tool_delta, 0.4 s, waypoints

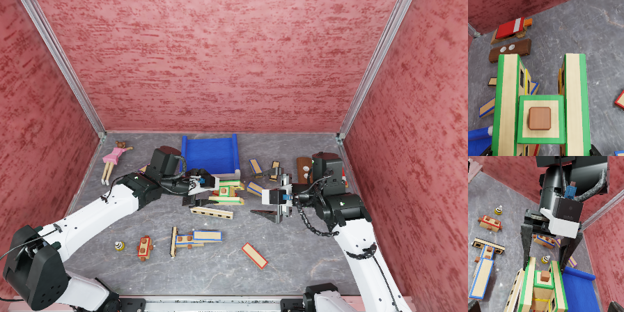R 58 567 344, -94 27 20, 1 -58 82, 88. L -56 667 410, 85 51 16, -4 35 -94, 62. Camera 893, 0 77 64, 100 0 0

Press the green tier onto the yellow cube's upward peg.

R502496498500495507501 L487492552486487479460
